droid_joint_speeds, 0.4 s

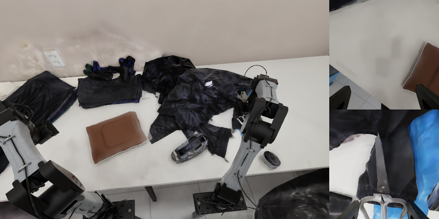R joints -31 129 108 -70 -2 -32, 374 -446 57, 1 3 -100, 1 -100 -3, 66. L joints 42 88 86 -69 0 1, 252 452 213, 24 21 -95, 66 -75 0, 89. Camera -82 -14 837, 57 -3 -82, -9 -100 -3

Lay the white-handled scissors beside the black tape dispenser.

[0.00, 0.00, 0.01, 0.00, -0.01, 0.00, 0.40, 0.00, 0.00, 0.00, 0.00, 0.00, 0.00, 0.03]
